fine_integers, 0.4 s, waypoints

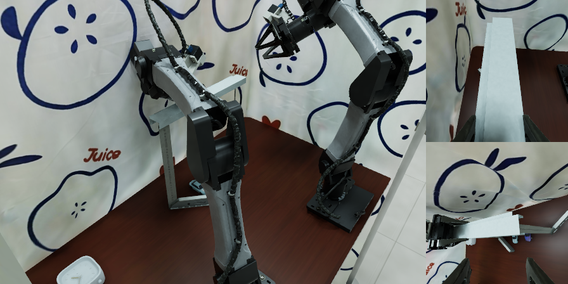R 296 -232 394, 65 51 -56, -3 -73 -69, 55. L 349 -25 316, 0 -85 -53, -100 -4 6, 45. Camera -190 532 743, 53 -60 -60, -75 -66 0
29552,-23213,39410,-22697,3621,-8230,5463,34905,-2533,31622,16557,-15318,8579,4479

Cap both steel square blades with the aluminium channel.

29557,-23225,39388,-22701,3629,-8215,5586,34486,-2116,32504,16454,-15346,8925,0
